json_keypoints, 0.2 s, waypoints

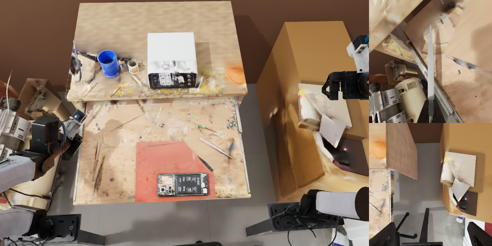R 277 -448 298, 44 -1 -90, -2 -100 0, 95. L 310 333 32, 69 -12 -71, -51 -77 -37, 7. Camera -88 9 885, 44 -5 -90, -6 -100 3
{"right": {"points": [224.6, -447.2, 405.9, 278.7, -390.8, 298.3, 276.3, -505.4, 298.1]}, "left": {"points": [227.3, 347.5, 117.4, 303.3, 322.4, 26.9, 317.2, 343.5, 36.9]}}

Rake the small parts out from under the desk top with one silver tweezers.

{"right": {"points": [224.5, -447.2, 406.0, 278.6, -390.8, 298.4, 276.2, -505.3, 298.2]}, "left": {"points": [261.9, 314.8, 112.6, 337.9, 297.8, 20.7, 347.9, 313.4, 28.2]}}
